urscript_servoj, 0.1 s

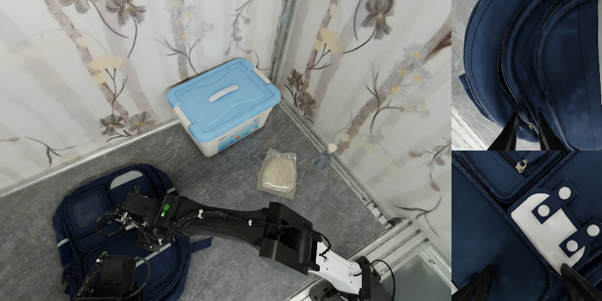R joints 45 137 113 -40 -2 -5, 395 105 52, 29 35 -89, 77 -64 0, 85. L joints -27 86 54 -59 -3 -100, 216 205 74, 1 6 -100, 95 -30 0, 26. Camera 145 -9 787, 44 -24 -87, -48 -88 0
servoj([0.7934, 2.3825, 1.9762, -0.6942, -0.0322, -0.0806]) # right
rq_move(29) # right
servoj([-0.4744, 1.4954, 0.9495, -1.0340, -0.0484, -1.7430]) # left
rq_move(186) # left

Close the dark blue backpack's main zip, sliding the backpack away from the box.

servoj([0.8007, 2.4061, 1.9740, -0.7244, -0.0318, -0.0919]) # right
servoj([-0.4736, 1.4837, 0.9729, -1.0755, -0.0557, -1.7250]) # left
rq_move(187) # left
